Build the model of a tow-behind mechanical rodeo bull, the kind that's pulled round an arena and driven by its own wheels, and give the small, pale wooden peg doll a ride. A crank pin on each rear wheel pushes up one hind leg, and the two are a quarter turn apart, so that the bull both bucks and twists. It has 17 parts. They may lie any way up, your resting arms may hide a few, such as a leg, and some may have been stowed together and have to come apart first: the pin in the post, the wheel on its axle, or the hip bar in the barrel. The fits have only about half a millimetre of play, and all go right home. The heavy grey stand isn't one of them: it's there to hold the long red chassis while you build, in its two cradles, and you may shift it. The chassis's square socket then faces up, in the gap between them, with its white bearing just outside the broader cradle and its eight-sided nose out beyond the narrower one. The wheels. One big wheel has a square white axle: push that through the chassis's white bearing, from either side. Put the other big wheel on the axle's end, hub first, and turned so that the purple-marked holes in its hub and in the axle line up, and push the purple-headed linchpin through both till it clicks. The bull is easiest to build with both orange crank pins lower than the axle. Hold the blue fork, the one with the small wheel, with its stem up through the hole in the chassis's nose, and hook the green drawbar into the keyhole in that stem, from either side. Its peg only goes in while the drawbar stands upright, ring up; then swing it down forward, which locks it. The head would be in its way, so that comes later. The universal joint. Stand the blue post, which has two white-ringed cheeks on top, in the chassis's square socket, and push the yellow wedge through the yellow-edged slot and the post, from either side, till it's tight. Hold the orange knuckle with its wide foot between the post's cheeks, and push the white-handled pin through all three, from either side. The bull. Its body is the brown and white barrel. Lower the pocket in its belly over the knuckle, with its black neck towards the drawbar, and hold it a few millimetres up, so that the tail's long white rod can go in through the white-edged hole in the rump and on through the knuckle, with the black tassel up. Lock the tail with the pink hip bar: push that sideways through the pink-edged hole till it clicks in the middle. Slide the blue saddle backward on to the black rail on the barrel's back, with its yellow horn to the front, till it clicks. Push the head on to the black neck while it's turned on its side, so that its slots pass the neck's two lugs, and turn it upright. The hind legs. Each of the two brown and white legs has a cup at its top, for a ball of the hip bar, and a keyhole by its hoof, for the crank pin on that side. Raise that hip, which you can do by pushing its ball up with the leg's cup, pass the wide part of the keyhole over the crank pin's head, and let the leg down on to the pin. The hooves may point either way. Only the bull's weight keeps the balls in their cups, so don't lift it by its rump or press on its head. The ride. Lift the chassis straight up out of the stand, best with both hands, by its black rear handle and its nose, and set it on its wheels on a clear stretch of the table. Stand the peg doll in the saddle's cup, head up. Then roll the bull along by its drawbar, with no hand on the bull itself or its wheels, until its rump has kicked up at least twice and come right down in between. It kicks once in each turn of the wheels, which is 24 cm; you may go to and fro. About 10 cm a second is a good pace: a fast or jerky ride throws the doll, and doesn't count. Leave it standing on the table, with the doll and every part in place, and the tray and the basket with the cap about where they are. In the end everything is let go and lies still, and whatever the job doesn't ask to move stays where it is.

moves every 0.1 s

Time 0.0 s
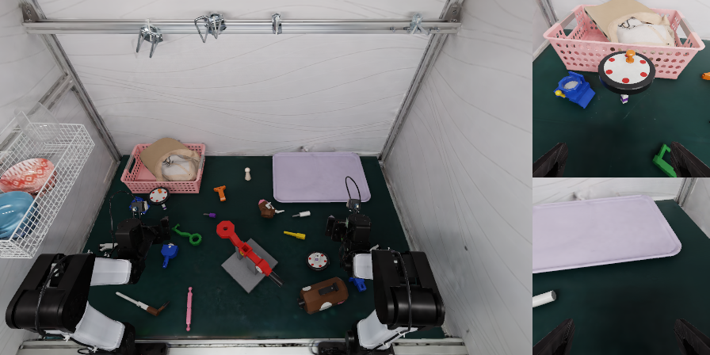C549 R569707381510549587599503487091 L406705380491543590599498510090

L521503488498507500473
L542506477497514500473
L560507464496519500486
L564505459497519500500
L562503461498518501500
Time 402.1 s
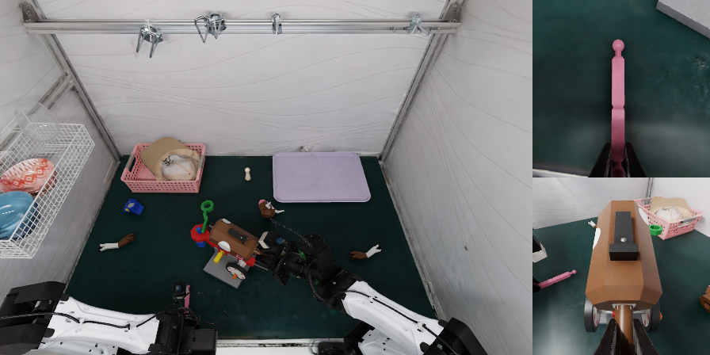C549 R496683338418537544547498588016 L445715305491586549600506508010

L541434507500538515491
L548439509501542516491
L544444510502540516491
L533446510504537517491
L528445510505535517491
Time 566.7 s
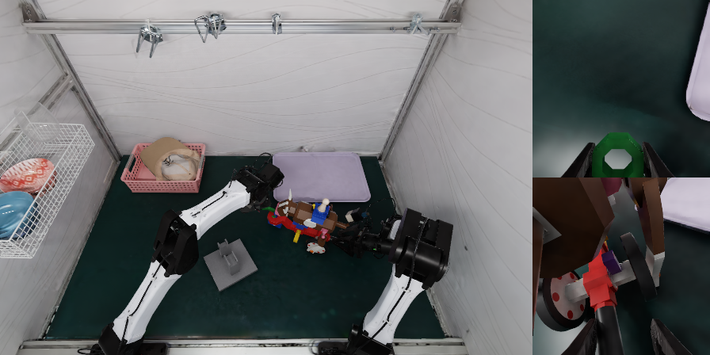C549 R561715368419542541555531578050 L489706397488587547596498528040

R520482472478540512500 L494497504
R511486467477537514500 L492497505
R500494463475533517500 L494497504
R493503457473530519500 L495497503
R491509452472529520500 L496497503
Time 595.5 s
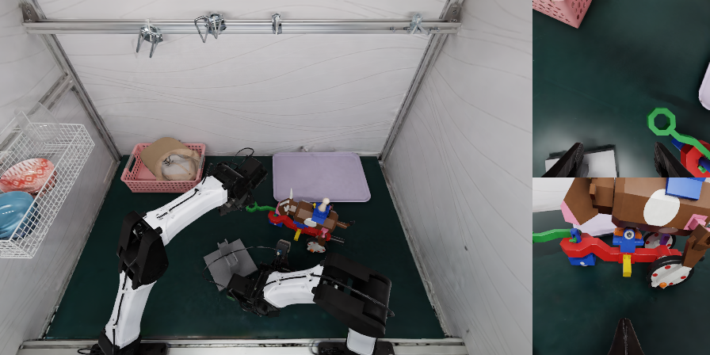C549 R517704346535539585593497463008 L475689385484587546592496539062

R500500500500500500540
R500500500500500500540
R500500500500500500523
R500500500500500500515
hold
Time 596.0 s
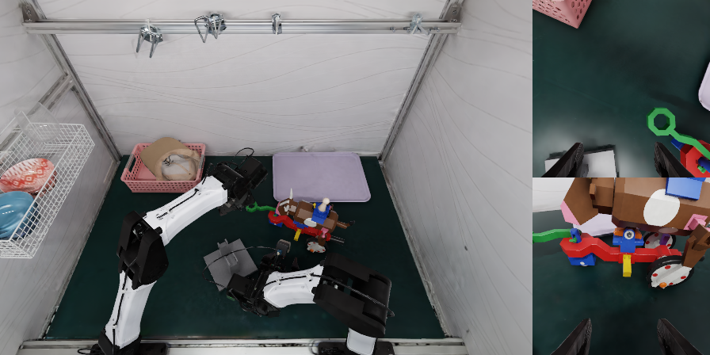C549 R517704346535539585593497463061 L475689386484587546592496539062

hold
hold
hold
hold
hold
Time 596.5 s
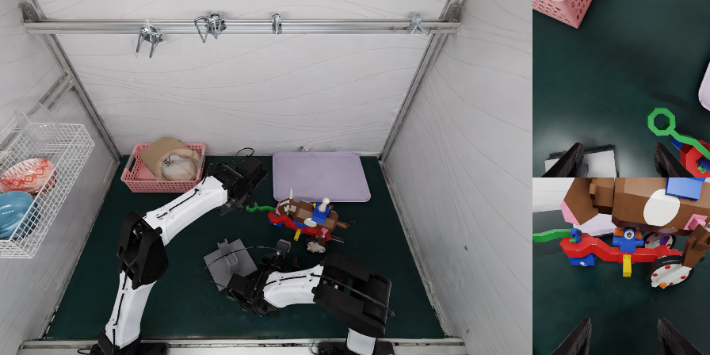C549 R517704346535539585593497463061 L475689386484587546592496539062

hold
hold
hold
hold
hold
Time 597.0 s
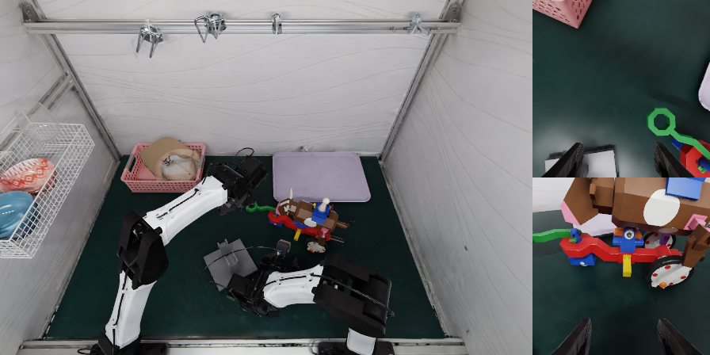C549 R517704346535539585593497463061 L475689386484587547592496539062

hold
hold
hold
hold
hold
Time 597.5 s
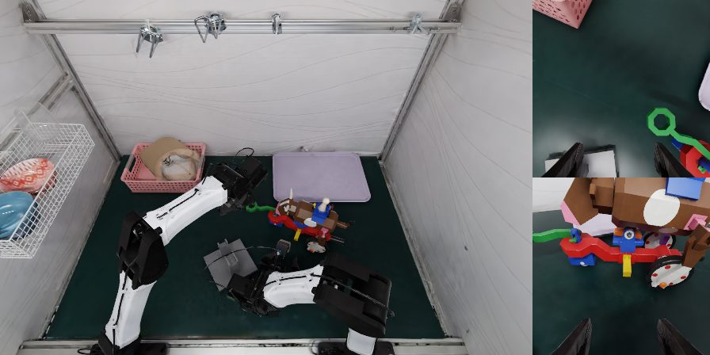C549 R517704346535539585593497463061 L475689386484587547592496539062

done
